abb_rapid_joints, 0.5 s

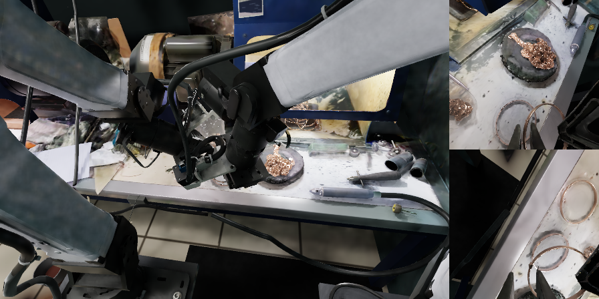R joints 51 95 56 -33 -5 -71, 207 69 56, 12 30 -95, 82 51 27, 19. L joints 5 84 35 -27 49 48, 257 106 66, 23 -73 -64, -80 -52 30, 7. Camera -77 -1 430, 69 18 -70, 17 -98 -9
T_ROB_R: MoveAbsJ [50.6,94.9,56.2,-33.4,-5.1,-71.3], vmax, fine, tool0;
T_ROB_R: g_MoveTo 19.3;
T_ROB_L: MoveAbsJ [4.8,84.2,35.1,-26.6,48.8,47.9], vmax, fine, tool0;
T_ROB_L: g_MoveTo 7.3;

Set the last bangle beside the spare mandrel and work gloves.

T_ROB_R: MoveAbsJ [49.0,90.8,57.3,-38.1,-5.1,-71.9], vmax, fine, tool0;
T_ROB_R: g_MoveTo 20.2;
T_ROB_L: MoveAbsJ [12.2,80.3,33.2,-28.5,48.0,46.5], vmax, fine, tool0;
T_ROB_L: g_MoveTo 4.2;
